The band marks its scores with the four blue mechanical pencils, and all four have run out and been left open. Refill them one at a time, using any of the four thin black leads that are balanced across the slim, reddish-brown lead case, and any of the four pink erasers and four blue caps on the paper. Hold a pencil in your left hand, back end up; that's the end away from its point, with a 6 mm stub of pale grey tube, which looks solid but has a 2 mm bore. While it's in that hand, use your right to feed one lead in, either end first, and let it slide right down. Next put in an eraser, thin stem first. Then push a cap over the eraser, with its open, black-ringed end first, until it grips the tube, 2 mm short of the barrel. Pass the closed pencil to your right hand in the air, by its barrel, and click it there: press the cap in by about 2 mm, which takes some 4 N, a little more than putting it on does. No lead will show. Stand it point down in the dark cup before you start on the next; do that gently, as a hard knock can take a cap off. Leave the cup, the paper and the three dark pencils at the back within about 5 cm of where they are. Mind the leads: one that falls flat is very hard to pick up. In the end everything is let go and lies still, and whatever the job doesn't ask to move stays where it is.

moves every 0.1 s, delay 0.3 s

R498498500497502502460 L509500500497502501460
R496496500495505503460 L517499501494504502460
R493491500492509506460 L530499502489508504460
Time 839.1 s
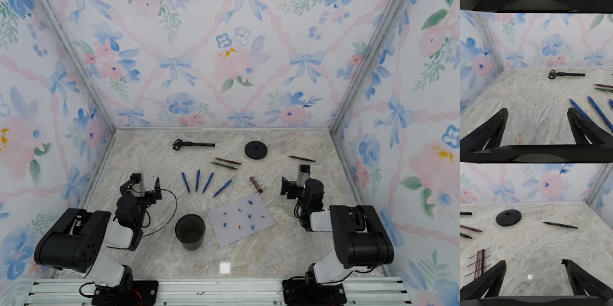C551 R569708383496539592600503503093 L421698376495514599600505504093

R489484501490513507462 L539497505486510505475
R492487500491512507472 L532502504486508505485
R494494497488514507491 L532512501482508507500
R496501493484516508500 L533518499479508508500
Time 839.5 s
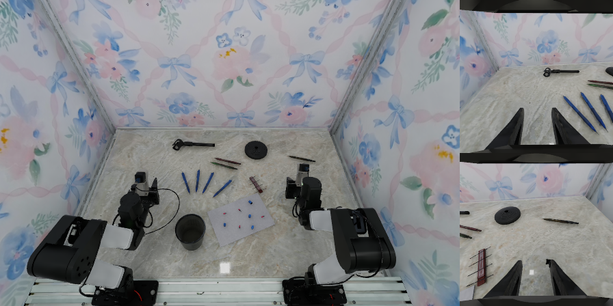C551 R566706384499545589600507498025 L429696376503519598600506496031

R495501494486514506500 L530513500483508507500
R494496495487515507500 L532508500484508507500
R494497493486516507500 L533509499483509507500
R494497493488514506500 L530507499485508506500
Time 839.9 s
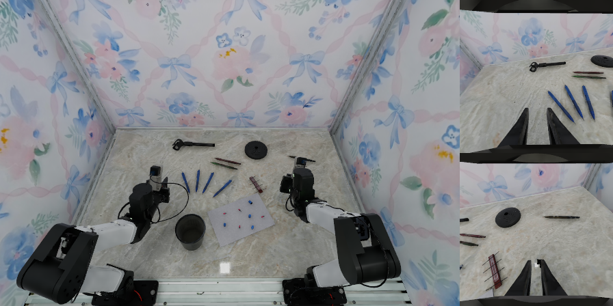C551 R562704384505556583598514486016 L441698377512535593598509484029

R493499493488514506500 L532510500484508506500
R493505491485516506500 L535517498481509507500
R494506492486514505500 L531516498483508506500
R492505493486514506500 L533514498483509506500
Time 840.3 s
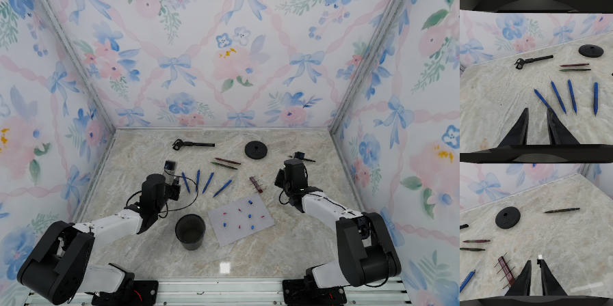C551 R559701384509564576594519473016 L451698378517547587596512474029

R492506491485515506500 L534514497482510506500
R493505492487513505500 L531512497485509505500
R491506491486514505500 L534514496484510505500
R491508489485515506500 L536516494482510505500
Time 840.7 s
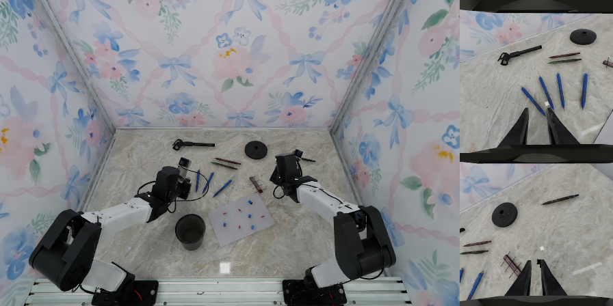C551 R555702384513574566589521459016 L462702379521561576592513463029

R492507491487513504500 L532514496484509505500
R492508490486514505500 L534515495483510505500
R491509488485515506500 L534518493481511506500
R491507490487512505500 L530516494484509505500
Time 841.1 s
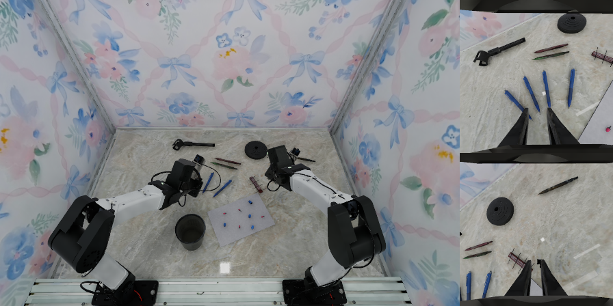C551 R551703384514582555582522446016 L473705380526572565587512452029

R489509489486512506500 L531519492483511505500
R489511487484513506500 L531523490481511506500
R490510489486511505500 L528520493484510505500
R489513488484512506500 L523523491484510505500
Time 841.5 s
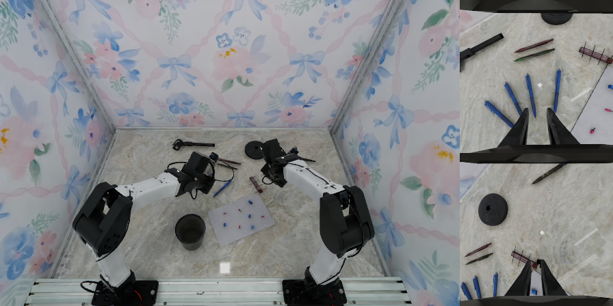C551 R548704384515588544573520435016 L483709381528581551582508444029

R489515486483513507500 L514525487485510506500
R491512488486511506500 L510519490488508505500
R492514487484512506500 L506512491492506503500
R494515486483513507500 L503506491494504502500
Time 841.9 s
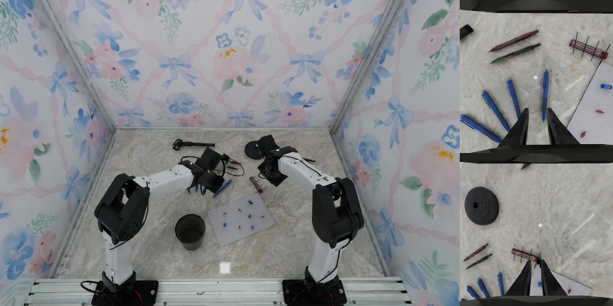C551 R544707384513594532563517424016 L491715381528588537577502436029

R495512490486511506500 L503502493496503501500
R497513487486510505500 L504500495497503501500
R500511487487510504500 L504501496498502500500
R501510490487510504500 L503501497
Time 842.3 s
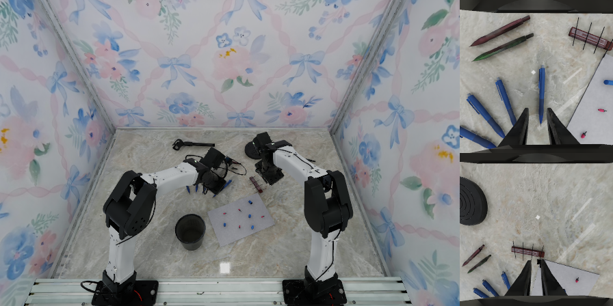C551 R540711383508598520554513417016 L491718380527591532575501434029

R502511491488510504500 L502503497
R503511490487509504500 L501503498
R503511489487509504500
R503509490488508503500
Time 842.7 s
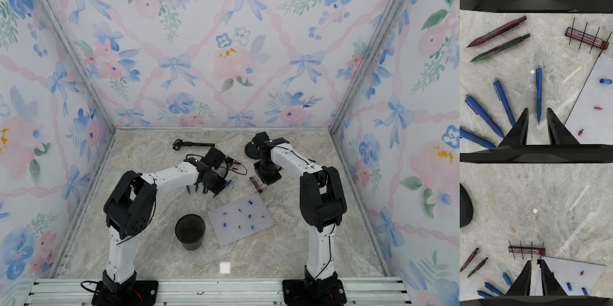C551 R539714383504599511546508411016 L492718379528591530574500433029

R503506490491505501500
R503503490493503500500 L500498501
R503502490494502499500
R503501492495502499500 L500498501
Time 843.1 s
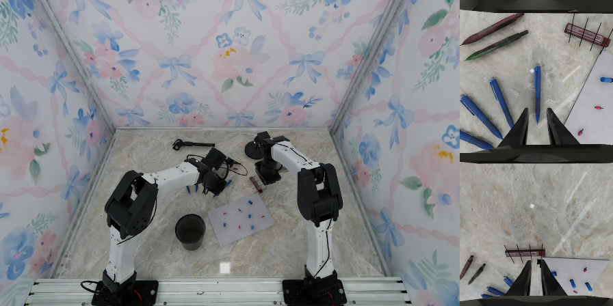C551 R539717382500600504539503408016 L492719378527592529574499433029

R504501492495501499500
R503502493496501499500
R503502495497500499500
R502502497
